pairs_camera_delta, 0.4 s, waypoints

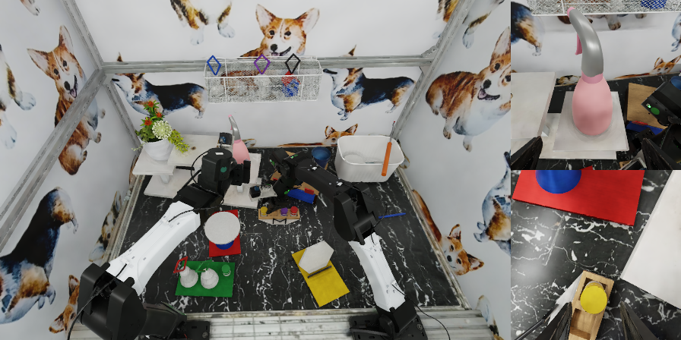R 42 136 974, -48 68 55, -33 -72 61, 46. L -73 -28 793, 15 -44 88, 99 12 -11, 90. Camera 884, -1 -65 -76

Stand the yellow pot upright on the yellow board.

R: position x=-9 y=+15 z=+11 rotation rx=-0.5 ry=+0.1 rz=-0.3 grip=+1 | L: position x=-3 y=+4 z=-6 rotation rx=-0.2 ry=-0.1 rz=-0.5 grip=+1
